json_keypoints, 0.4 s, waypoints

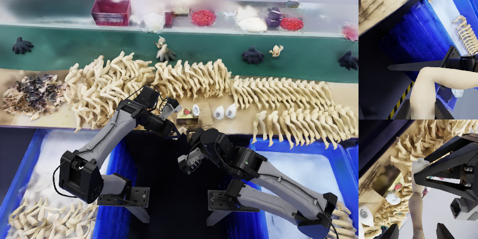R 175 -44 242, 69 49 -53, 17 61 78, 43. L 200 19 197, -3 -72 -69, -60 -54 60, 23. Camera -192 -5 951, 52 1 -85, 4 -100 1
{"right": {"points": [92.2, -102.9, 305.8, 170.1, -63.1, 217.9, 180.6, -25.1, 266.8]}, "left": {"points": [203.8, 106.1, 280.0, 187.2, 7.5, 210.3, 212.9, 30.8, 184.6]}}

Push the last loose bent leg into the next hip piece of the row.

{"right": {"points": [94.2, -99.0, 305.1, 171.6, -58.5, 217.0, 181.8, -20.1, 266.4]}, "left": {"points": [203.9, 106.0, 279.9, 194.2, 13.7, 203.2, 206.1, 24.5, 191.3]}}
